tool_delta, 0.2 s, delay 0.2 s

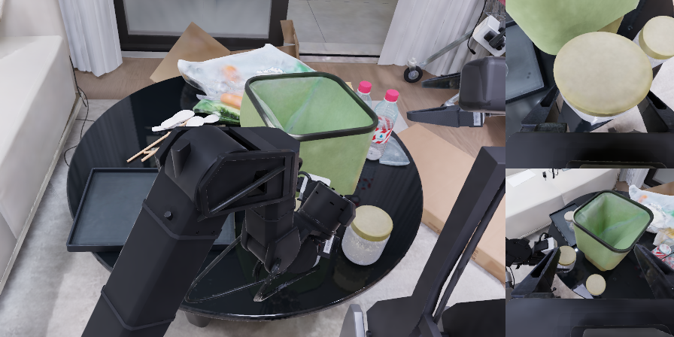R 280 317 513, -79 41 46, 50 0 86, 101. L 130 571 454, 22 66 72, 95 2 -31, 86. Camera 719, 4 68 73, 100 -6 0

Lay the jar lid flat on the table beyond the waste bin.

R503480506523500491500 L544507468476489520477
